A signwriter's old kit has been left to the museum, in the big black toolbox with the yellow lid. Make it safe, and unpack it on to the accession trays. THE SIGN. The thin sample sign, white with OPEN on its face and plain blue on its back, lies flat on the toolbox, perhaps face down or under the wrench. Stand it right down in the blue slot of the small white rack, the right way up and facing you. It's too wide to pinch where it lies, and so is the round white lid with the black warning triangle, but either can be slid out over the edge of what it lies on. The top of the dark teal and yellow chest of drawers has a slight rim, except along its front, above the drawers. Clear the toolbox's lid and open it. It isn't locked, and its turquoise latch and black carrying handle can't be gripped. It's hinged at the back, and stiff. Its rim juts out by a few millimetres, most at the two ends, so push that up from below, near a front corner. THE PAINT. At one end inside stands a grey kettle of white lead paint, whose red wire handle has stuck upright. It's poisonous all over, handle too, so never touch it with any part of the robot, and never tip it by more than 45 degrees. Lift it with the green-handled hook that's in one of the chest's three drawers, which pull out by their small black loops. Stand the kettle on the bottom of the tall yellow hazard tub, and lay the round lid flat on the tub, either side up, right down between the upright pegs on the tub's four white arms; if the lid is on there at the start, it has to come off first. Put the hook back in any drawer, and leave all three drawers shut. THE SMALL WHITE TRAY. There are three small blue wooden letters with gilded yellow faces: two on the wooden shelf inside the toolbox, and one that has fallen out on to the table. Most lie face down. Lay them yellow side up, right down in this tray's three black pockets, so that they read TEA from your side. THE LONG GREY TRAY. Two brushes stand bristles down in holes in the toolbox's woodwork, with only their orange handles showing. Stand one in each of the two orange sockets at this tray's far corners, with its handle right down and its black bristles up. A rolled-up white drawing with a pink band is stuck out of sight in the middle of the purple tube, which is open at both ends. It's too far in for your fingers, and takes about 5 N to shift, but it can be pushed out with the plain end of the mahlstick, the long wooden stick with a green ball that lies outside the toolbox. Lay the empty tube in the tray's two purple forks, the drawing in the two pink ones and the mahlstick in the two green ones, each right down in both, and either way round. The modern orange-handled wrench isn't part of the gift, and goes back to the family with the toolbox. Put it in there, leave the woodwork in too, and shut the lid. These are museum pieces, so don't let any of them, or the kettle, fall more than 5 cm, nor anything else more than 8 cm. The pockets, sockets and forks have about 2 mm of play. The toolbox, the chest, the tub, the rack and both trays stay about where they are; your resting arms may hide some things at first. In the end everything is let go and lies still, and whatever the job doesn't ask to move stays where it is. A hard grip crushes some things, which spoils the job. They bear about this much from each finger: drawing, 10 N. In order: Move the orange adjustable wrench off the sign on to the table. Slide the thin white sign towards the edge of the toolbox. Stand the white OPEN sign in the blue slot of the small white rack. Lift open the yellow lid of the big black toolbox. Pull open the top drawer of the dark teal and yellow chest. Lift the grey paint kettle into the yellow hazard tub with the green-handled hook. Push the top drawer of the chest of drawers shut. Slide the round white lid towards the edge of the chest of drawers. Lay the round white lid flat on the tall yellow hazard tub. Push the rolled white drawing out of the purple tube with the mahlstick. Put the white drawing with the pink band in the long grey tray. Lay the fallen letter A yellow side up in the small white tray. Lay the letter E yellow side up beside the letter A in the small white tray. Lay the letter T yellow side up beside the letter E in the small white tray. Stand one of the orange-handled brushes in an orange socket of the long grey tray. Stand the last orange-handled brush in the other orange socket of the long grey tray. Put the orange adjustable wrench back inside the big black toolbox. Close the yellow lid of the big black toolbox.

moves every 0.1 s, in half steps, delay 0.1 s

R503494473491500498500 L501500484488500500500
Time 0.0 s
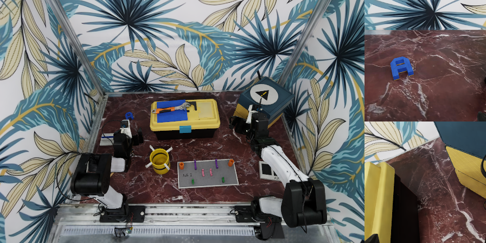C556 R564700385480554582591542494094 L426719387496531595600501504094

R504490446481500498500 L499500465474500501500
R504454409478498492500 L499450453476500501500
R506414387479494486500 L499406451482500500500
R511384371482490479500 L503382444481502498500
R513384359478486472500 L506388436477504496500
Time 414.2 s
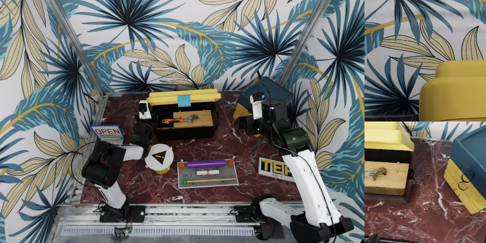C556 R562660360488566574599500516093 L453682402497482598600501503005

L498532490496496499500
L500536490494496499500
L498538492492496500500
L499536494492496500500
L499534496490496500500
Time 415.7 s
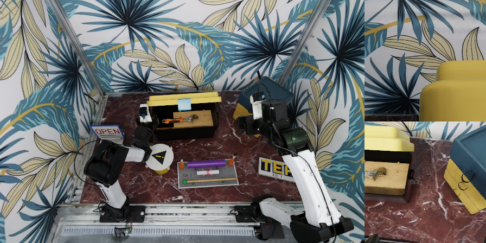C556 R562660360488566574599500516093 L453684399495480598600500505005

L499520504492500502500
L499520504492500502500
L499520504492500502500
L499520504492500502500
L501520504492500502500
L501520504492500502500
L501520504492500502500
L501520504492500502500
L501520504492500502500
L501516504492500502518
L499514504492500502518
L500492502500500500511
L500428500521500494500
L500400498533502491500
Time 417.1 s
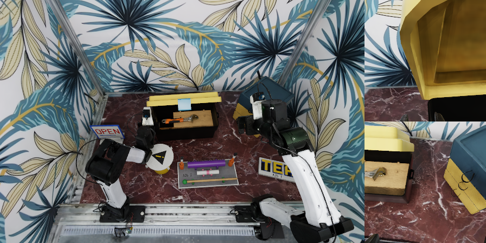C556 R562660360488566574599500516093 L453699400495500600600506505022

L500388498537502489500
L498388480537500491500
L499386462539498490500
L499408445529508494500
L507428442518518498500
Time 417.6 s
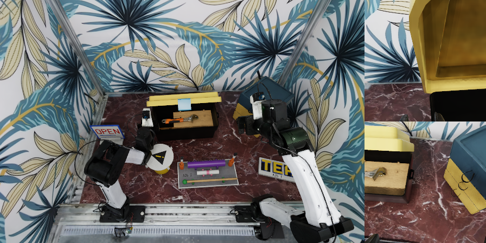C556 R562660360488566574599500516093 L452699396495500600600505505022

L489424463511522504500
L475424489505524507500
L471418506502526508500
L476412515501530506500
L495402517501536506495
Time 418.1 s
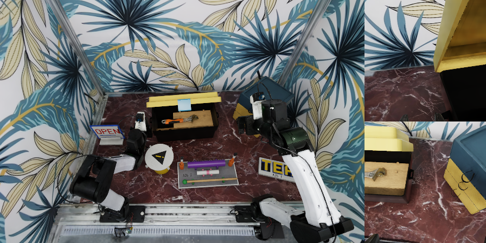C556 R562660360488566574599500516093 L444702391502517598599509496022

L504390522503538505495
L511382522502540508494
L513380522500540510494
L511374526500540510494
L509370527498538511495
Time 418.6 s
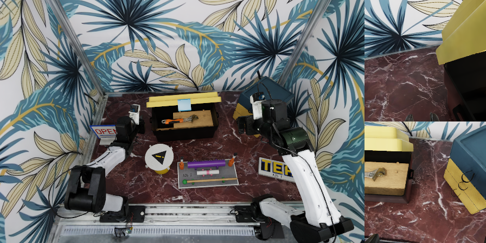C556 R562660360488566574599500516093 L441698395517539591597508478012

L511366533500536510495
L514372538502534512495
L517388546502532512495
L520394547502530510500
L523392553508528509500
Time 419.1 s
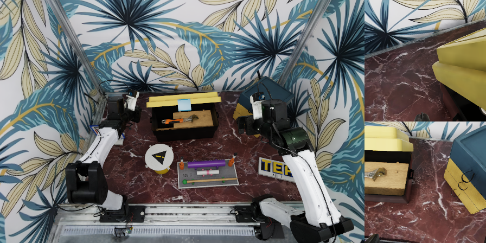C556 R562660360488566574599500516093 L442689401528556578593505463000

L525386556516526507500
L531390555519524504500
L537394554523524502500
L543396553525526501500
L545396552526526499500
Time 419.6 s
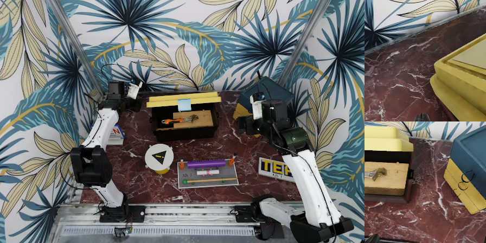C556 R562660360488566574599500516093 L444686409533566568590501456000

L550396549530526498500
L552396547532526496500
L551398543534526495500
L549396543536524495500
L547398542536524495500
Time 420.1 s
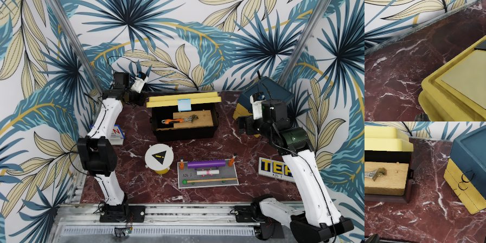C556 R562660360488566574599500516093 L450685413539569561586496449000

L547398540538522495500
L546398538537522493500
L545402534537522493500
L548402535537522491500
L552402537537524491500
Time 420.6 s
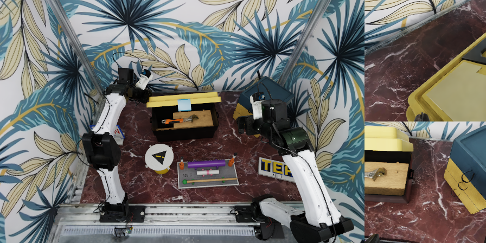C556 R562660360488566574599500516093 L456684416544570556582493444000

L555400542539524490500
L558398544539524490500
L550402535539522490500
L538406527539518492500
L529408521537516493500
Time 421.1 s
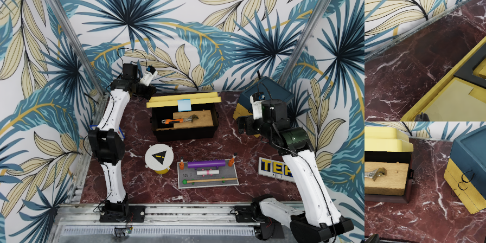C556 R562660360488566574599500516093 L461683420549569554579491440000

L528408519537516493500
L528408519537516493500
L529408521539516492500
L525416522537514493500
L514428522534508495500
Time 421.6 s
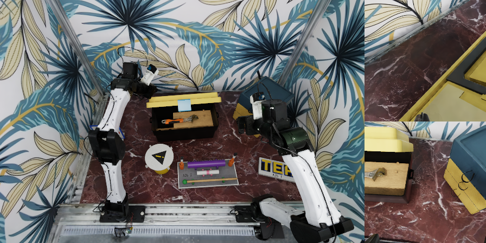C556 R562660360488566574599500516093 L464679420553566553576492435000

L504440522528504497500
L498448519524500499500
L497456515518498498500
L494468509514498499500
L493478505508496500500
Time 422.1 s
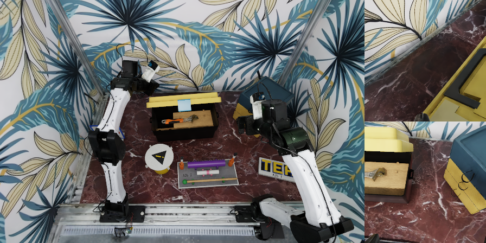C556 R562660360488566574599500516093 L466673422556559558574497432000

L494490501
hold
L496510501
L496514501
L496514501
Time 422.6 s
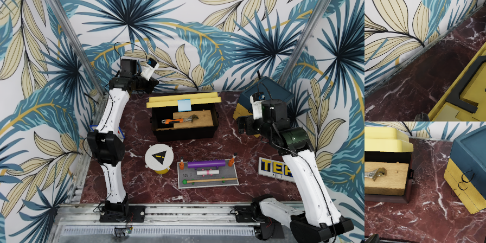C556 R562660360488566574599500516093 L465670422555557561574500433000

L498514500
L498514500
L500512498
L500512498
L502510498
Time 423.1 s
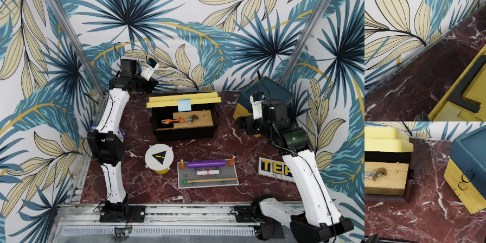C556 R562660360488566574599500516093 L465671422555558561574500433000

L500506500
hold
hold
L500512482
L501522465500500502500
L501526443499500504500
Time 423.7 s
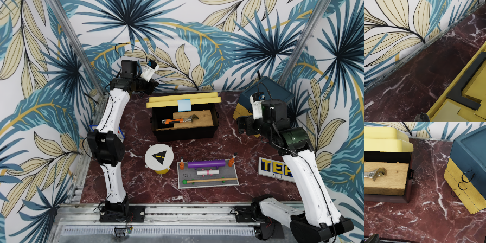C556 R562660360488566574599500516093 L465674421554560559575498433000

L503506434505500505500
L509502431507500505500
L513514430505502505500
L512534435501502506500
L508546439498502509500
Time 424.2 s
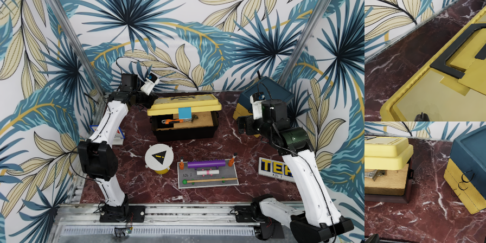C556 R562660360488566574599500516093 L465681406552564557575499434000

L506554446496500509500
L504548456496500509500
L504536467499500506500
L503528473499500506500
L504522477499502506500
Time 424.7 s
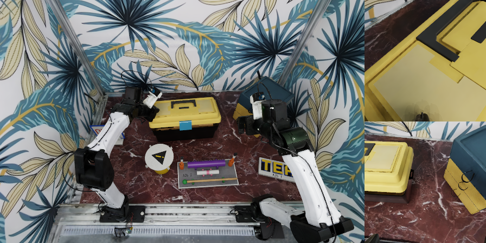C556 R562660360488566574599500516093 L465693394548570553575498434000

L504518481
L503512485501502504500
L504512489
L505510493
L504508497
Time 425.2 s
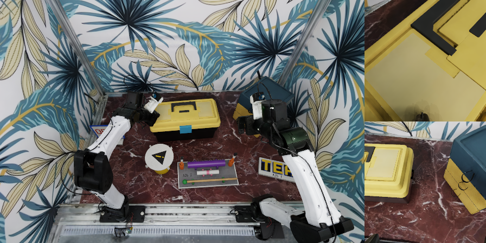C556 R562660360488566574599500516093 L466697391547572551575498434000

L504508497
L504508499502502502500
L502510498
L502510498
L504510497
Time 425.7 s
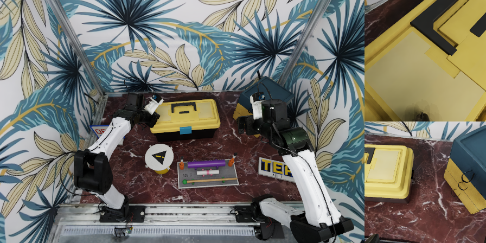C556 R562660360488566574599500516093 L466697390547572552575499434000

L502510498
L502510498
L501510496
L501510496
L501510496
L501510496
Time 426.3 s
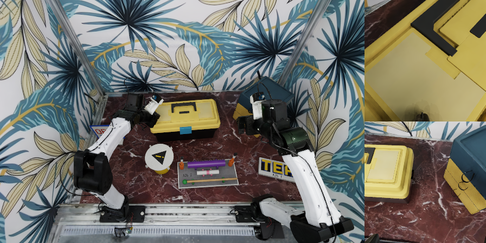C556 R562660360488566574599500516093 L466697391547571552575499434000

L501510496
L501510496
L501510496
L501508496
L499508496
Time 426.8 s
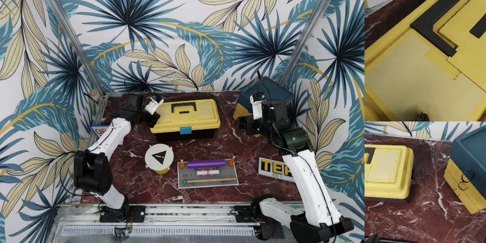C556 R562660360488566574599500516093 L466697391547571553574500433000

L497500486492500502500
L496492478490500502500
L493466473490496502500
L490440469492492500500
L471422449493480497500
L455404438497468495500
L433388411501458494540
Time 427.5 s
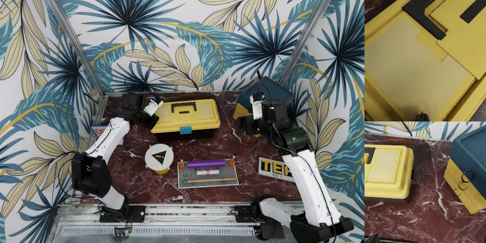C556 R562660360488566574599500516093 L463693382543577548578496437000

L420392394498450492540
L413404379495448493540
L408418375490444492540
L406424376488444492540
L408420375488444492528
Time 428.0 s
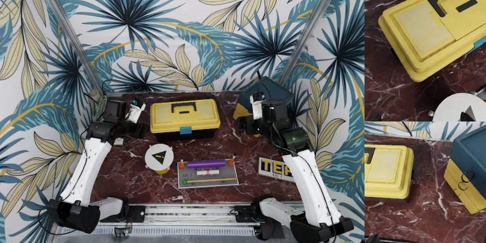C556 R562660360488566574599500516093 L449675359530577557592494461081

L416406382496448491512
L423402387500452492500
L434412413507458493500
L445422438509464494500
L465450466507476495500
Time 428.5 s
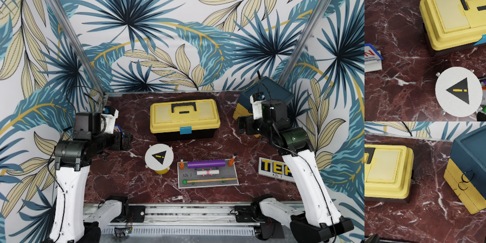C556 R562660360488566574599500516093 L435658340516575564599491486093

L481468485505486495500
L493478495505492497500
L496476499509494496500
L497474505511496496500
L497472505512494498500
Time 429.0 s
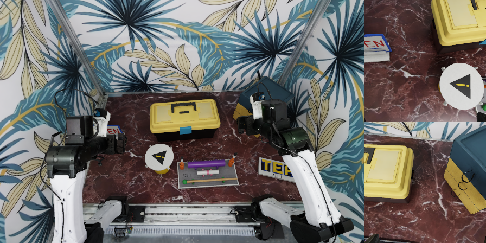C556 R562660360488566574599500516093 L433657337513576563599491492093

L499474506512496498500
L501478506510498498500
L499488506506498499500
L499492506
L499494504
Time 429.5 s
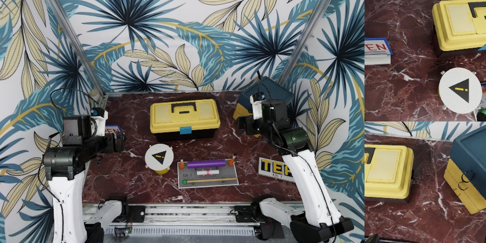C556 R562660360488566574599500516093 L432655337512574566599489494093

L498496502
hold
hold
hold
hold
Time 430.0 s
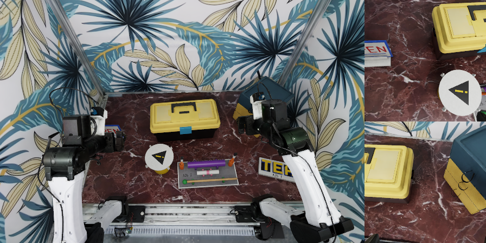C556 R562660360488566574599500516093 L432654338512573567599489494093

hold
hold
hold
hold
hold
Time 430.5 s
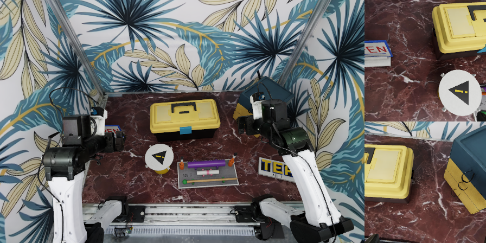C556 R562660360488566574599500516093 L432654338512573567599489494093

hold
hold
hold
hold
hold
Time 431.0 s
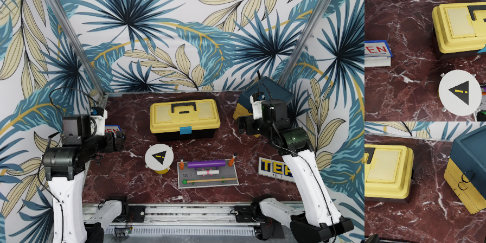C556 R562660360488566574599500516093 L432654338512573567599489494093

done
